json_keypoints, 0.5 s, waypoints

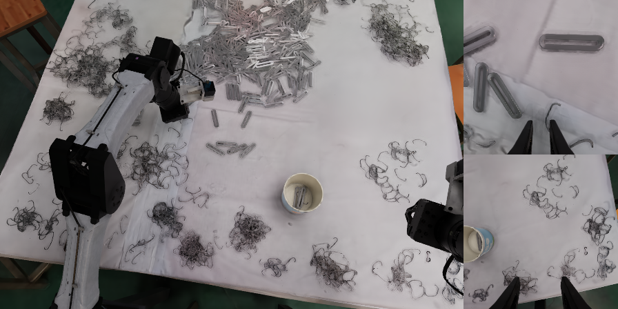R 284 -339 220, 39 -8 -92, -20 -98 0, 45. L 533 182 25, 16 -20 -97, -92 -38 -8, 19. Camera 151 2 761, 35 4 -93, 14 -99 1
{"right": {"points": [236.3, -329.5, 330.2, 290.1, -307.1, 220.4, 277.1, -370.7, 220.3]}, "left": {"points": [513.5, 206.0, 141.4, 514.9, 174.6, 24.0, 551.2, 189.7, 26.9]}}

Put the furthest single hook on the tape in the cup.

{"right": {"points": [236.1, -329.5, 330.1, 290.0, -307.2, 220.4, 277.2, -370.6, 220.3]}, "left": {"points": [513.9, 205.0, 125.7, 511.4, 176.9, 7.5, 546.7, 191.6, 9.4]}}
